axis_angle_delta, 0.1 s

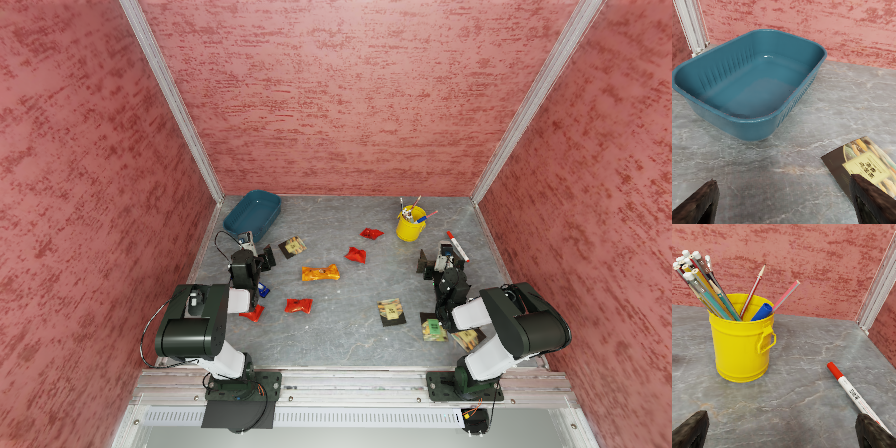R 372 -284 121, 98 -11 -16, -9 -99 12, 92. L 397 325 97, 92 11 -37, 16 -98 11, 83. Camera -117 59 884, 62 -1 -78, 0 -100 1

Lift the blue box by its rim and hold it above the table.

left position: 1.7 2.1 1.4; rotation: -0.60 0.48 0.64 17.2; gripper: 6.5
